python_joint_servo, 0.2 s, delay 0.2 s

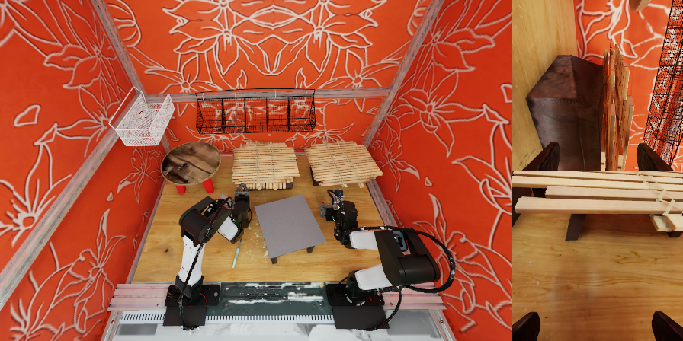R joints 5 82 17 38 9 -3, 356 -296 72, 89 -7 -46, -2 -99 11, 93. L joints -36 118 37 74 -37 -92, 423 124 100, 100 2 -9, 9 -2 100, 64. Camera -159 35 909, 66 2 -75, 0 -100 -3
right.servo_j([0.093, 1.434, 0.297, 0.661, 0.160, -0.050])
right.gripper.move(0.093)
left.servo_j([-0.629, 2.057, 0.640, 1.298, -0.640, -1.613])
left.gripper.move(0.064)

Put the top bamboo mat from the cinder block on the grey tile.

left.servo_j([-0.565, 2.151, 0.777, 1.239, -0.571, -1.610])
left.gripper.move(0.063)
